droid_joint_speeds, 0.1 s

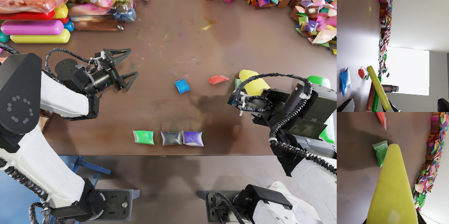R joints -14 55 23 -1 0 -90, 303 -288 136, 81 -20 -55, 53 -13 84, 33. L joints 8 116 39 75 60 -95, 425 128 143, 62 -79 -1, 9 5 99, 93. Camera 55 -1 549, 42 1 -91, 1 -100 0

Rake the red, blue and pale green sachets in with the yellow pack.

[-0.01, -0.02, 0.25, -0.15, -0.01, 0.00, 1.00, 0.00, 0.00, 0.00, 0.00, 0.00, 0.00, 0.00]
